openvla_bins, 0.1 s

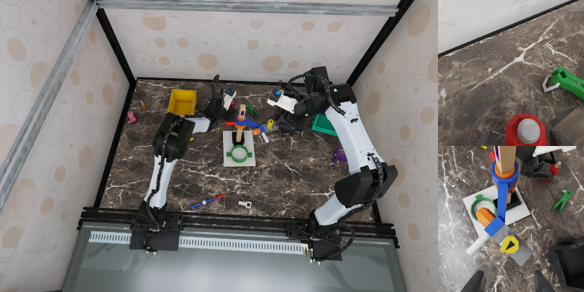R 219 -97 850, -48 17 86, 40 -83 39, 43. L 59 -189 1147, 53 -37 76, 80 53 -29, 50. Camera 978, 0 -47 -89

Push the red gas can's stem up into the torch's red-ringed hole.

128 128 128 128 128 128 117 128 128 128 128 128 128 138
